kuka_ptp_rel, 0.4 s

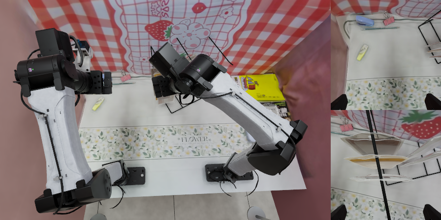R joints 47 94 103 -72 18 30, 294 13 278, 51 10 -86, 22 -97 1, 94. L joints 12 77 98 -85 7 11, 275 268 314, 45 -2 -89, -2 -100 1, 95. Camera -30 55 799, 39 -3 -92, -4 -100 1

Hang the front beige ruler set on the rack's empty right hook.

R: PTP_REL {A1 -0.05, A2 -0.11, A3 -0.12, A4 0.11, A5 -0.12, A6 0.07}
R: GRIP(94.6)
